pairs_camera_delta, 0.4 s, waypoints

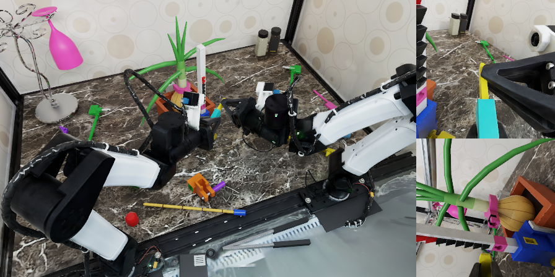R 51 -95 777, -69 -48 54, 31 48 82, 11. L 16 -48 766, 62 -47 63, 78 25 -58, 16. Camera 730, 0 -62 -78

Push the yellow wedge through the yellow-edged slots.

R: position x=+1 y=-17 z=-12 rotation rx=+1.2 ry=-1.7 rz=+3.3 grip=+13 | L: position x=-30 y=+20 z=-16 rotation rx=-0.4 ry=+0.4 rz=+2.6 grip=-16
